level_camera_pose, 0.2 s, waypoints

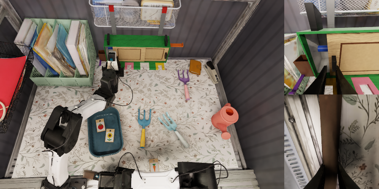R -67 894 9, -25 97 5, 16 -1 99, 25. L -105 685 560, -1 4 100, 100 2 1, 23. Camera 908, 5 89 46, 100 -5 0
R483724252475597505516499599025 L474671390499504600600502501023

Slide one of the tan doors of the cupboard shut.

R483724252475597505516499599000 L468666388499500600600499501022
